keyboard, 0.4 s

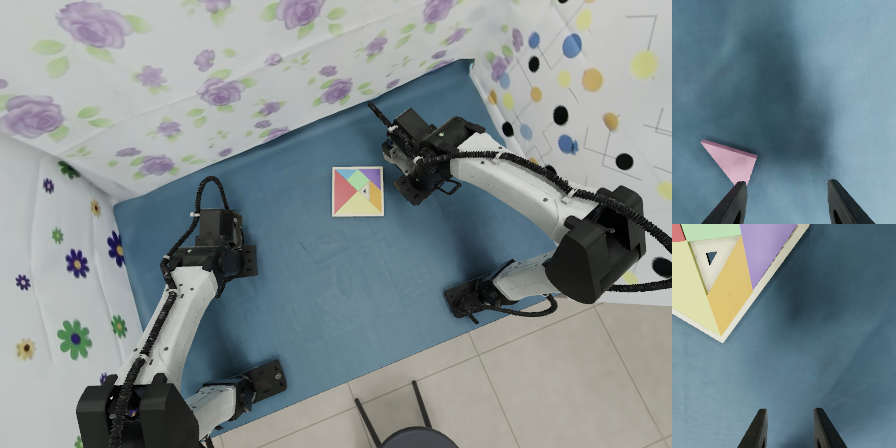R 180 714 214, 2 100 -2, 77 -1 64, 30. L -229 773 55, -3 100 8, 99 2 11, 53. Camera 807, 0 98 19, 100 0 0

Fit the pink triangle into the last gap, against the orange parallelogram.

R> d12 r1 s9 e1 x1 L> a16 f12 s9 k4 q9 l1
